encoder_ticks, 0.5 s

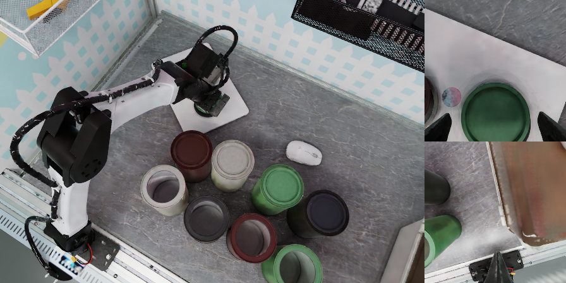R joints -18 56 71 -85 -1 -1, 166 -357 226, 32 -10 -94, -29 -96 0, 0. L joints -10 122 92 -31 0 0, 513 211 52, 48 -8 -88, -18 -98 -1, 99. Camera 135 5 762, 33 17 -93, 48 -88 2
1840,2682,2857,1075,2039,2033,0,1930,3433,3098,1695,2047,2049,99

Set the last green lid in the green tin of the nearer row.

1840,2682,2857,1074,2039,2033,0,1928,3438,3079,1718,2043,2048,100
